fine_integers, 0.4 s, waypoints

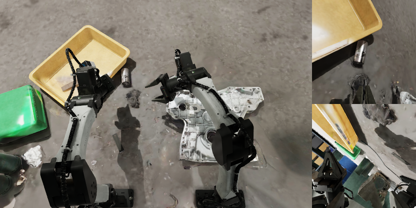R 407 59 181, -6 85 -53, -67 -42 -61, 59. L 463 241 177, 73 -15 -67, 29 -82 49, 4. Camera 63 36 885, 38 0 -92, 1 -100 0
40657,5887,18050,-20330,7424,4898,5920,46310,24148,17735,24931,6674,10322,413

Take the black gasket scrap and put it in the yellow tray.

37869,1501,19919,-20234,6945,5136,5990,51448,28869,16083,25061,9432,9347,0
